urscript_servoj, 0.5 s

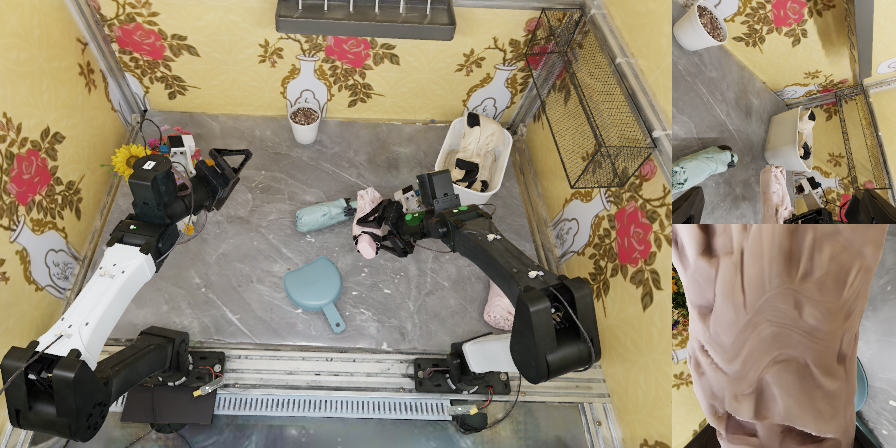R joints 19 76 49 -29 -41 53, 265 -99 153, 20 76 -62, -27 -57 -78, 66. L joints -9 57 43 -1 28 -61, 322 172 286, 77 -60 -23, -6 -42 91, 91. Camera -191 -14 927, 52 -1 -85, 2 -100 3
servoj([0.3355, 1.3331, 0.8616, -0.4989, -0.7107, 0.9331]) # right
rq_move(69) # right
servoj([-0.1615, 0.9964, 0.7518, -0.0221, 0.4905, -1.0693]) # left
rq_move(0) # left

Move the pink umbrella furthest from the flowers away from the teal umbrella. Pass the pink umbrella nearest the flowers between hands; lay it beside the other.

servoj([0.2383, 1.2303, 0.9153, -0.8423, -0.5269, 0.6275]) # right
rq_move(182) # right
servoj([-0.0755, 0.7614, 0.6768, -0.2308, 0.2391, -0.9646]) # left
